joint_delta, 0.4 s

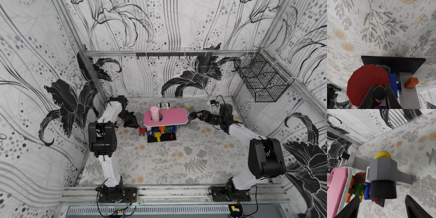R joints 3 92 55 2 -41 29, 417 -174 172, 58 69 -43, 23 -65 -72, 70. L joints 1 115 97 -74 26 -93, 376 240 118, -2 -42 -91, 100 7 -5, 14. Camera -129 58 895, 64 0 -77, -1 -100 -1

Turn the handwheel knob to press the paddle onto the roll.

R514519501552526528501 L500500500500500500486
